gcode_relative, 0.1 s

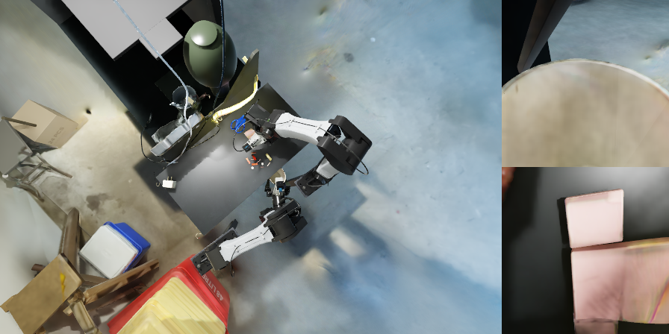R 276 -176 16, 15 -1 -99, 99 6 15, 20. L 104 -125 -111, 83 -51 -25, -52 -85 -1, 69. Camera 106 13 964, 9 -6 -99, -59 -81 0

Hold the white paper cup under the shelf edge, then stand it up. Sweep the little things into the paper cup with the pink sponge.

T1 G91 G1 X0.0 Y0.0 Z0.0 A0.0 B0.0 C0.0 S8.1
T2 G91 G1 X-0.2 Y0.2 Z-0.4 A0.1 B0.0 C-0.1 S67.2
